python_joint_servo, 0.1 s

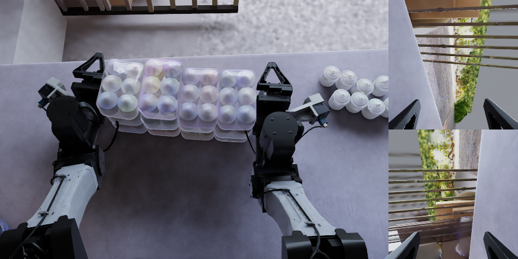R joints 2 140 81 49 7 90, 637 -143 74, 98 -7 -18, -18 0 -98, 79. L joints 10 148 96 39 17 -87, 671 221 62, 97 -12 -21, 21 -3 98, 80. Camera 304 2 753, 31 2 -95, 0 -100 -2
right.servo_j([0.043, 2.435, 1.408, 0.847, 0.116, 1.565])
right.gripper.move(0.079)
left.servo_j([0.179, 2.579, 1.680, 0.675, 0.292, -1.512])
left.gripper.move(0.080)

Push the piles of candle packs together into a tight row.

right.servo_j([0.006, 2.415, 1.378, 0.859, 0.075, 1.550])
left.servo_j([0.206, 2.582, 1.711, 0.645, 0.318, -1.505])
